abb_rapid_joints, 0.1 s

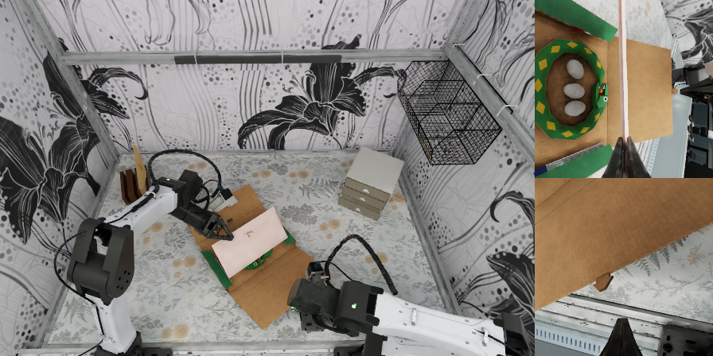R joints 68 56 44 -63 9 61, 92 -147 112, 24 18 -95, 13 -98 -15, 0. L joints -17 110 82 -61 56 22, 297 70 136, -23 -77 -59, -53 -41 74, 5. Camera -117 -38 910, 63 0 -78, -1 -100 0
T_ROB_R: MoveAbsJ [67.9,55.8,43.6,-62.8,8.7,61.1], vmax, fine, tool0;
T_ROB_R: g_MoveTo 0.0;
T_ROB_L: MoveAbsJ [-17.0,109.6,81.6,-61.2,56.0,22.3], vmax, fine, tool0;
T_ROB_L: g_MoveTo 4.9;

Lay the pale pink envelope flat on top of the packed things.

T_ROB_L: MoveAbsJ [-17.3,109.8,79.6,-57.6,55.6,22.2], vmax, fine, tool0;
T_ROB_L: g_MoveTo 0.0;
